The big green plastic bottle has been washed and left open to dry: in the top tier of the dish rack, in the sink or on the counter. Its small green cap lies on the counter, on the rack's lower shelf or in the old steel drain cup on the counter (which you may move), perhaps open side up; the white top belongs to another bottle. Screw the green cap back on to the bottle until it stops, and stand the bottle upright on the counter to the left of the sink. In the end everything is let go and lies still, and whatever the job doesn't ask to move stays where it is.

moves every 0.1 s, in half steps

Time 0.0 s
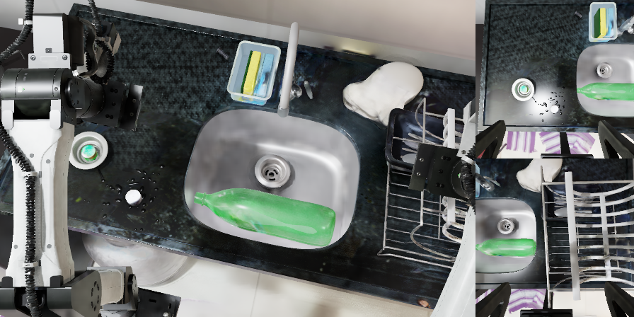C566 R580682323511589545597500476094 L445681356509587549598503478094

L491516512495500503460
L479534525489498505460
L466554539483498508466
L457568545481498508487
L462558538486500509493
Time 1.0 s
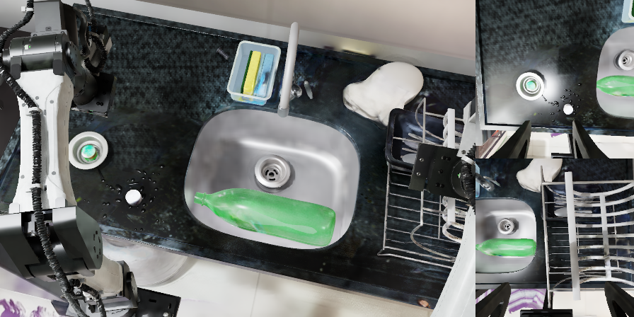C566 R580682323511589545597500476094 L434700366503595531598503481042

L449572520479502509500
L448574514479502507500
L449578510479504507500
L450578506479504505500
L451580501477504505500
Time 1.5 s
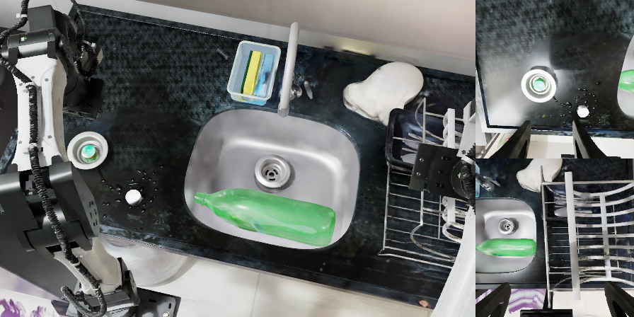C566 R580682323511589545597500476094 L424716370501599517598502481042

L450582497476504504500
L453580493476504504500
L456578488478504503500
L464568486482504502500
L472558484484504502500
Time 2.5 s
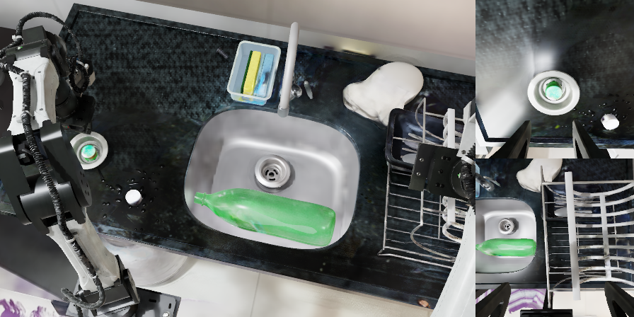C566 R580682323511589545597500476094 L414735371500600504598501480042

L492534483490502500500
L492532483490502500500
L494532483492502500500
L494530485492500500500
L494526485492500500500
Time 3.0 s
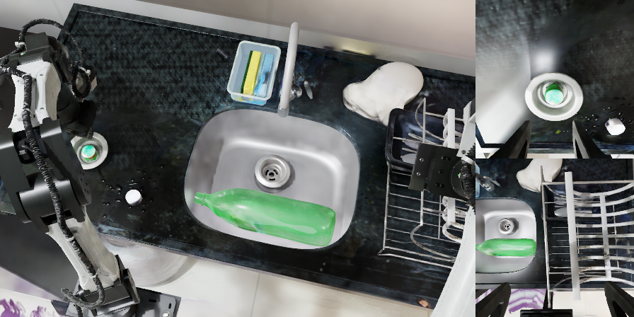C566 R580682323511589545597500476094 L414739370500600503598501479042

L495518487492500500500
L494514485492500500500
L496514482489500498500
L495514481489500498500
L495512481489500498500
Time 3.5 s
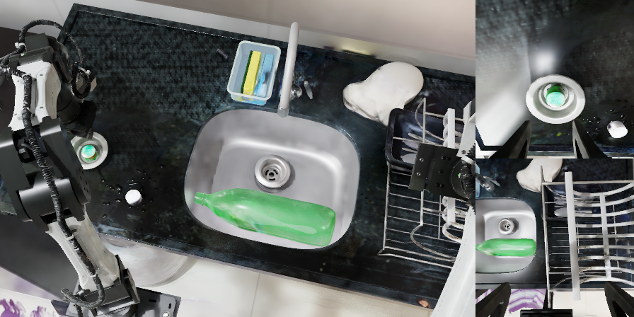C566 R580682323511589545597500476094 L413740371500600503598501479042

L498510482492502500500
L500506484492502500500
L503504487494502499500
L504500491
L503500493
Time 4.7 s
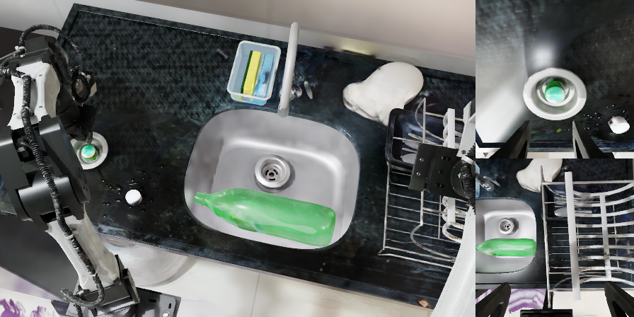C566 R580682323511589545597500476094 L413742368500600499598500479042

L504528491
L504544491
L499546502
L495530515511500504500
L493528522511500504500
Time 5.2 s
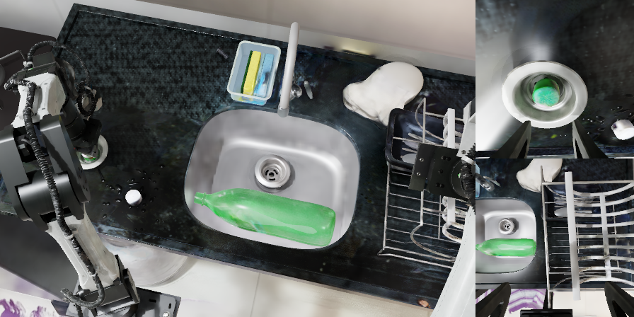C566 R580682323511589545597500476094 L415749363502600495598497479042

L493528522511500504500
L492528520509500502500
L494528518507500503500
L494524518509500502500
L493522516509500502500
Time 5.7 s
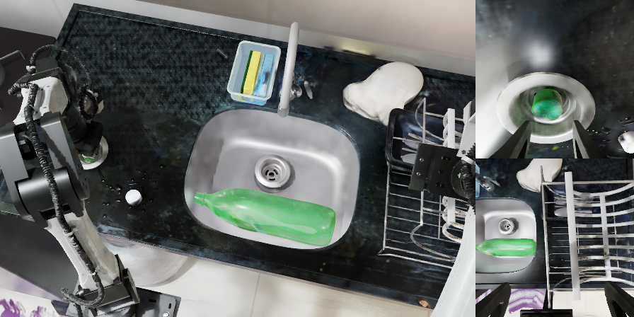C566 R580682323511589545597500476094 L414753364501600496598498479042

L495518515507500503500
L497524513507500503500
L496530511507500503500
L496530511507500503500
L496530511
L496530511
L496530511
L496530511
L496530511
L496530511
L496530511
L496530511
L496520511
L496510511
L497502513
L497496513
L495494515507500503500
L493492516507500503500
L495494515507500503500
L495494515507500503500
L495494515507500503500
L493494516507500503500
L493494516507500503500
L495494515507500503500
L495494515507500503500
L495494515507500503500
L495486515507500503500
L495478515507500503500
L495476515507500503500
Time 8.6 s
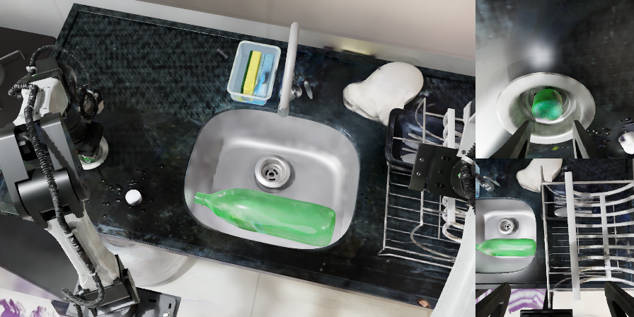C566 R580682323511589545597500476094 L414753364501600497598498479042

L493474516507500503500
L495476515507500503500
L494476518507500503500
L494478518507500503500
L494478518507500503500
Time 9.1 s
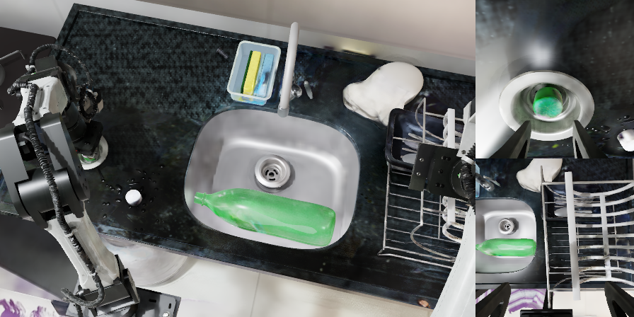C566 R580682323511589545597500476094 L414752364501600497598498479042

L495480515507500503500
L495482515507500503500
L495484514507500503500
L496488509
L499490506
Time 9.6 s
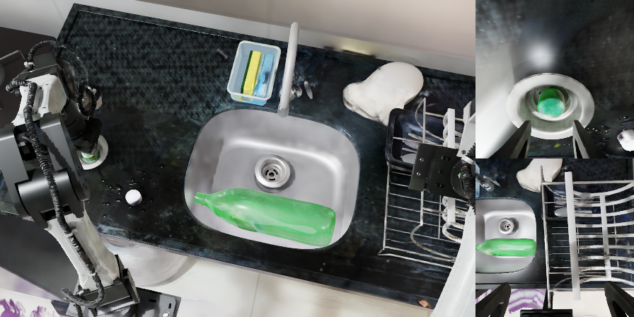C566 R580682323511589545597500476094 L414751366501600498598499479042

L499492504
L499492504
L499492504
L499492504
L499494502
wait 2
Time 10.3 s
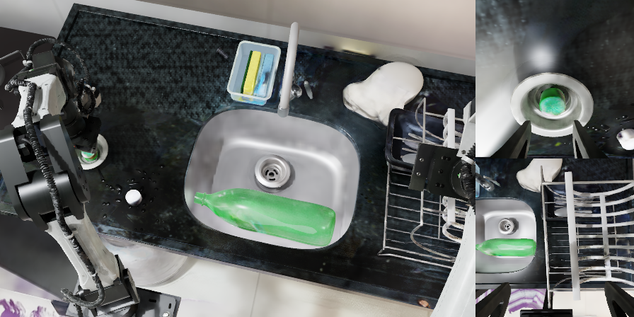C566 R580682323511589545597500476094 L414750366500600500598500479042

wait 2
L500506502
L500510502
L499514502
L500518502
L500522502
L500526502
L500530500
L501534498
L503538495
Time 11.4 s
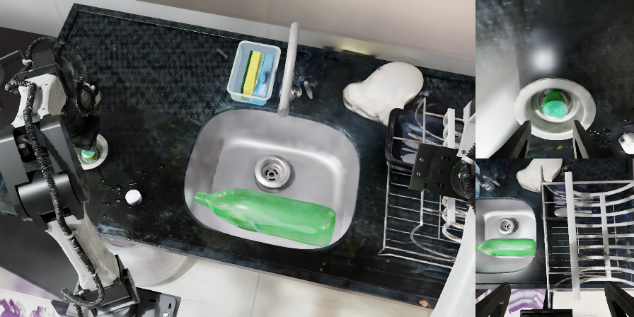C566 R580682323511589545597500476094 L413750368499600502598501479042

L502542491
L504544491493500497500
L504544491493500497500
L504546489493500497500
L506548488493500497500
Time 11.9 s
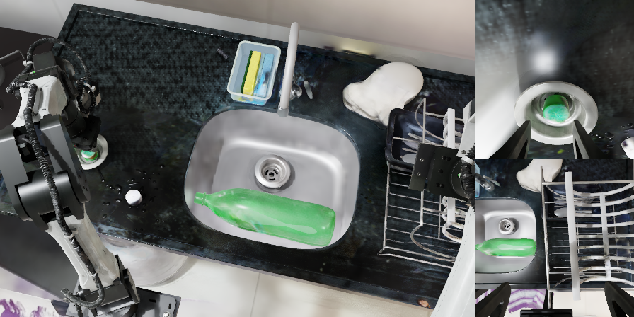C566 R580682323511589545597500476094 L413751368499600503598502479042

L505546486491500496500
L504542489493500497500
L504540489493500497500
L504540489493500497500
L506538488491500496500
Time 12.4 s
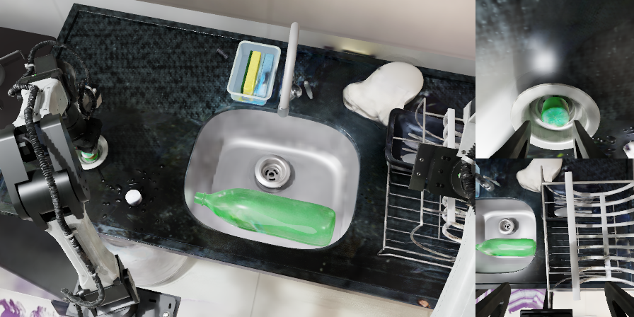C566 R580682323511589545597500476094 L413753367499600502598501479042

L504534489491500498500
L503520493
L501510496
L503508495
L500500500500500500500
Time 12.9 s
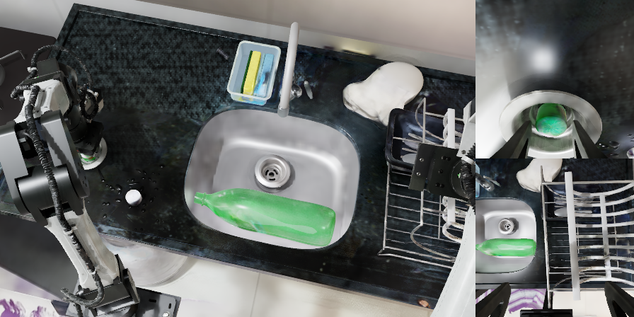C566 R580682323511589545597500476094 L413755367500600500598500479041

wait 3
L500502500498500500493
L500504498498500499493
L500506498498500499495
L498504499
hold
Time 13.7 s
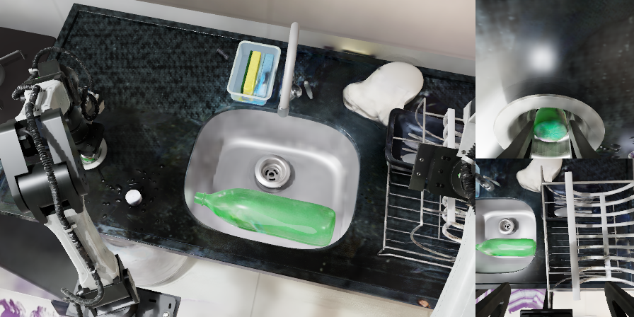C566 R580682323511589545597500476094 L413757366500600499598500479034

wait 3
L498500500502500500465
L498500500502500500465
L500500498500500500470
L500500498500500500470
L500500498500498500470
L500488498
L500476498
L501458498
L501440498
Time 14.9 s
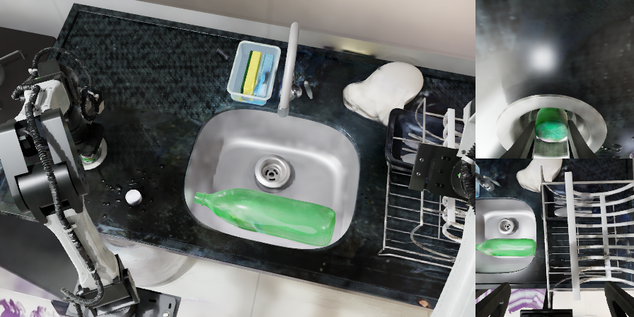C566 R580682323511589545597500476094 L413757366500600499598500478031

L515418492
L527396492
L554400483
L574412474
L589432469
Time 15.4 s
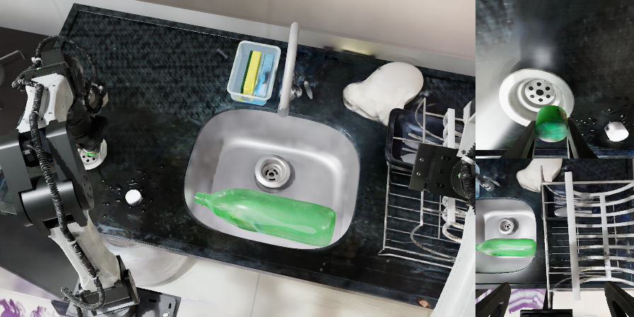C566 R580682323511589545597500476094 L420746365499600500597501477030

L592454454
L591466448498492499490
L589470450500490498490
L564470465502490500490
L564472467502490500490
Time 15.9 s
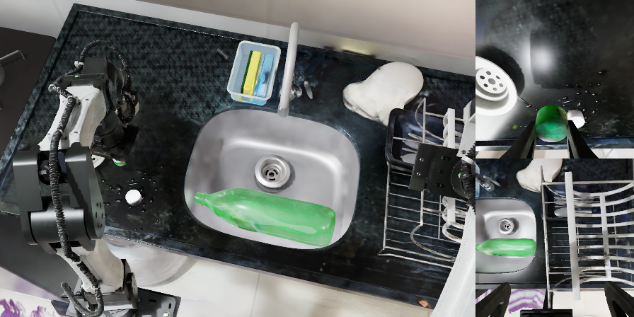C566 R580682323511589545597500476094 L435743358499600499597500475030

L570474465502490500490
L585476458502490500490
L566474468502492500490
L562476467502488500490
L566478464502488500490
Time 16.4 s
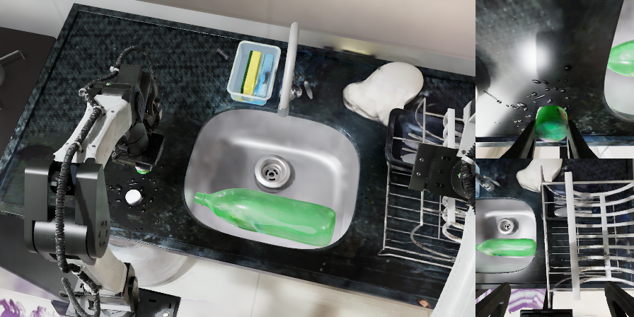C566 R580682323511589545597500476094 L448743352499600498597501476030

L580478455502488500490
L564476465504490499490
L560476467503488497490
L564478465503486497490
L578480457501488498490
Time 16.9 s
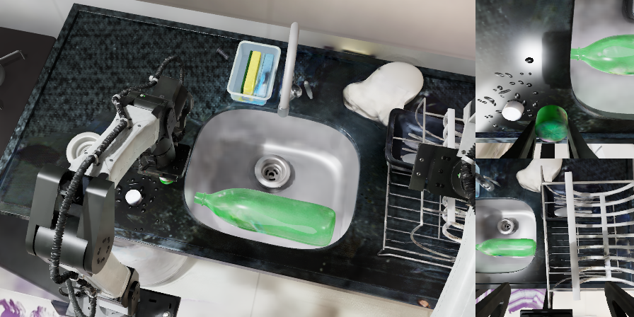C566 R580682323511589545597500476094 L462743346498600498597501477030

L564478465503490497490
L560478465503488497490
L563478463503486497490
L578478457503488497490
L562478465503490497490
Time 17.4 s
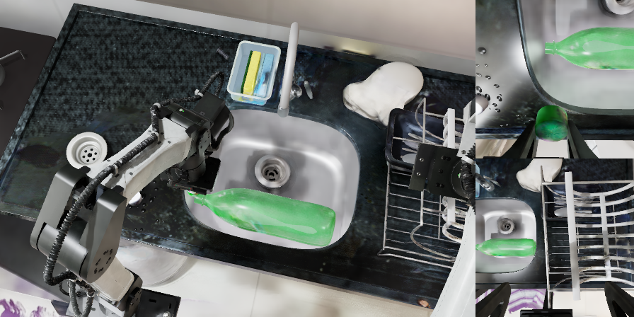C566 R580682323511589545597500476094 L476743340498600498597502476031

L559480470501486498490
L565480470501484498490
L582480466501486498490
L568480474501490496490
L566478476501488496490
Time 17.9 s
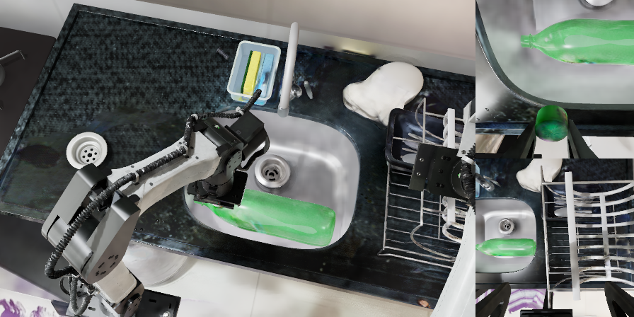C566 R580682323511589545597500476094 L487743333497600499597503478031

L572478473501486496490
L589480467501488496490
L571480471501490498490
L565480472501488498490
L571480471501486496490
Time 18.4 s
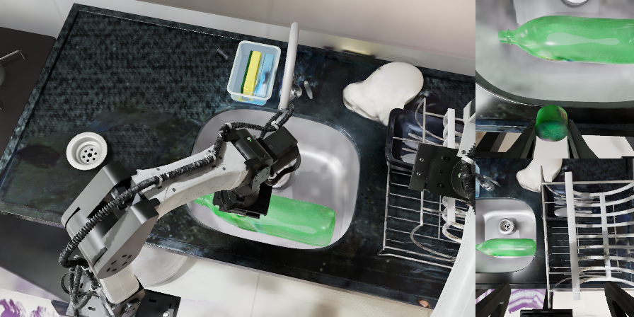C566 R580682323511589545597500476094 L500743329497600500598503480031

L584480466501488496490
L566480468500492498490
L565480468500490498490
L568480468500488498490
L581482460498490499490
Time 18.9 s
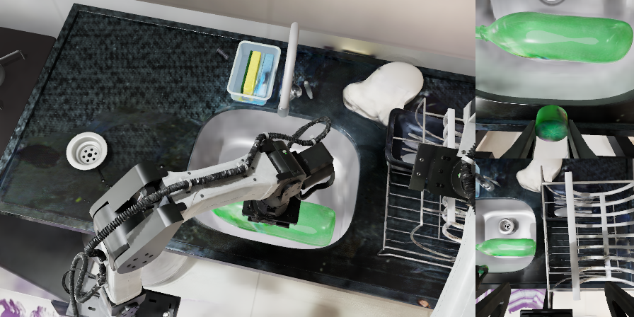C566 R580682323511589545597500476094 L514744324499600501598502482031

L561482463498492500490
L557482462498492500490
L559482462498490500490
L576482457498490500490
L559484462498492500490
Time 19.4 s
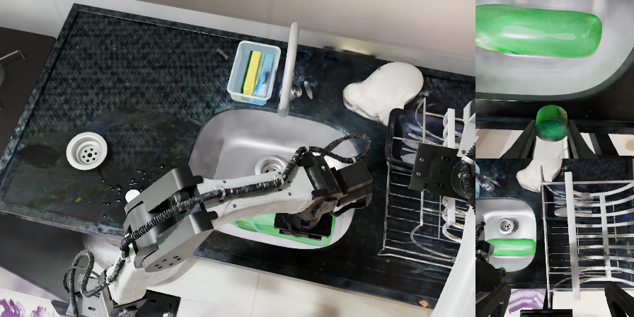C566 R580682323511589545597500476094 L528744318499600501598501482031

L556486460497492503490
L556488460497492503490
L574488456497492503490
L574498448497494503490
L562504449497494503490
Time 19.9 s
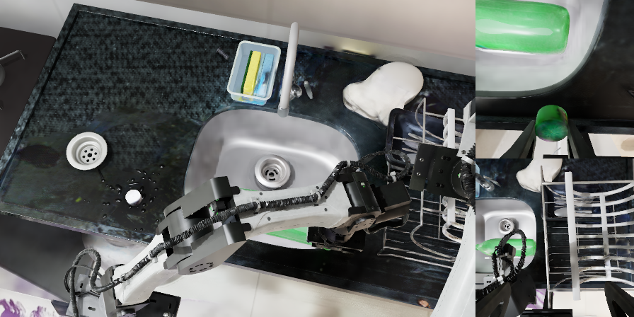C566 R580682323511589545597500476094 L543746312500600501599500483031

L545506457497494505490
L527510467497494505490
L517512476497494503490
L511512479499494502490
L514512480
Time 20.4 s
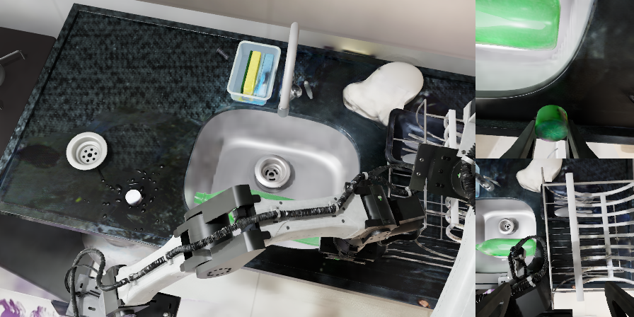C566 R580682323511589545597500476094 L547751309497600500599503485031

L514506482
L515504484
L515504484
L513510485
L510514483
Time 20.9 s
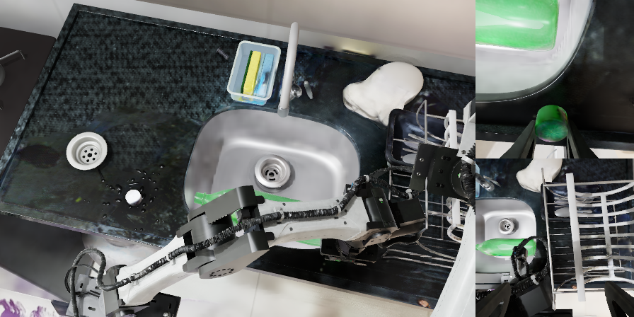C566 R580682323511589545597500476094 L548753309498600501599503485031

L508518484
L506512482
L505506485
L505500485
L503500485
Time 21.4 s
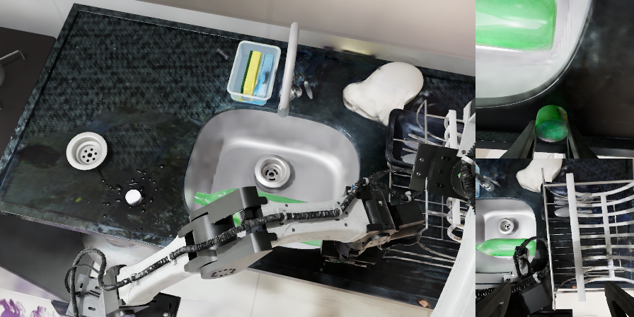C566 R580682323511589545597500476094 L548755309498600501599502485031

L502498483
L502498483
L501498485
L502498489
L501498494
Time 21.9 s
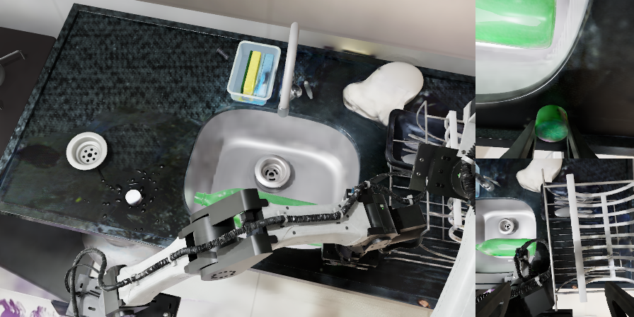C566 R580682323511589545597500476094 L549755308498600501599502486031

L499498496
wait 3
L501504496
L503508495
L503510495
L505512495
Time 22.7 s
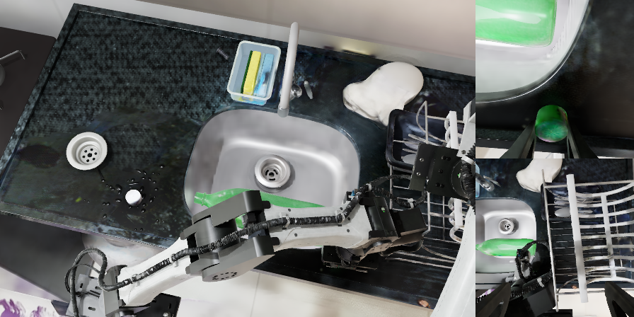C566 R580682323511589545597500476094 L549756307497600500599503486031

L507514496
L508512498
L508514500
L509516502
L509522502
L500500500500500500490
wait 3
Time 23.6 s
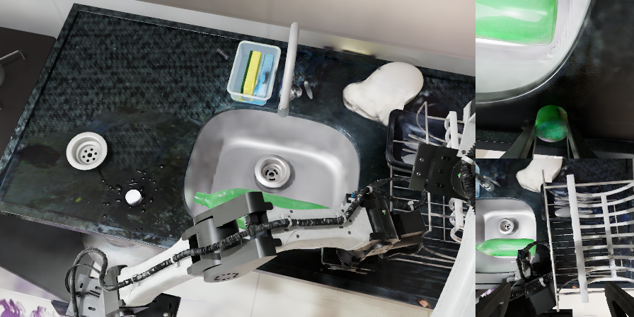C566 R580682323511589545597500476094 L548757306496600500599504486031

R500500500500500500460 L500500500500500500538
R500500500500500500460 L500502500500500500538
R500500500500500500476 L500500500500500500531
hold
hold
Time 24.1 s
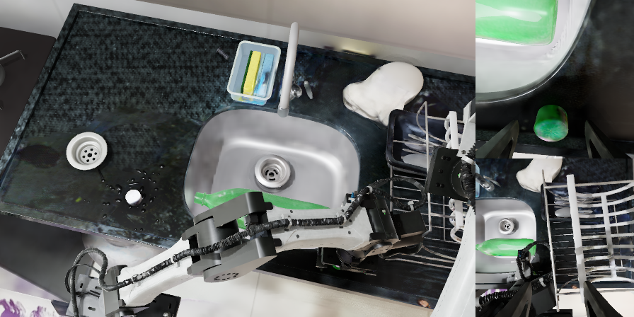C566 R580682323511589545597500476052 L548757306496600500599504486067

hold
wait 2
L500474500
L500448502
L489426515496512501500
L480412527494522499500
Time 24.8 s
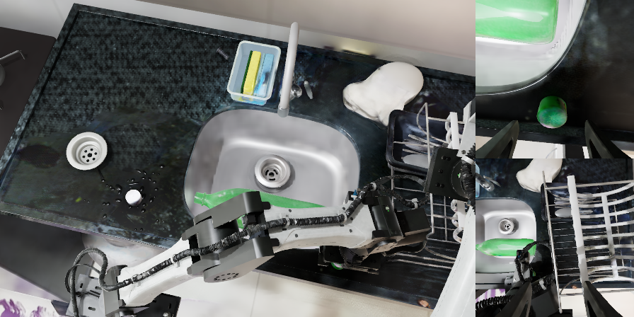C566 R580682323511589545597500476052 L548753306494600500599506484067

L476424528494522499500
L461432544489532498500
L452436557486540495500
L442438567486550491500
L434444571485556489500
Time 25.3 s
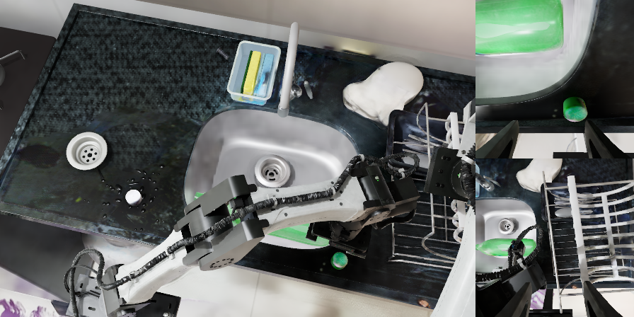C566 R580682323511589545597500476052 L542748315492599493594505465067

L425456565485560487500
L426466562485560487500
L445470544487548487500
R491496490496492493500 L451470546490546484500
R483494481495486487500 L445472548492546481500
